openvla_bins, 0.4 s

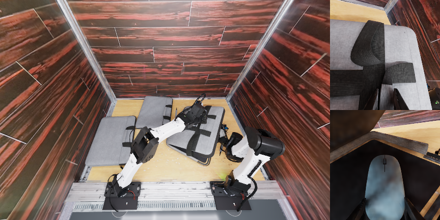R 367 171 854, -43 -43 79, 90 -15 40, 54. L 271 55 753, 71 0 70, 70 -5 -71, 20. Camera 801, -1 -63 -78

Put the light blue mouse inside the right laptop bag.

127 127 131 128 128 128 133 128 128 128 128 128 128 0
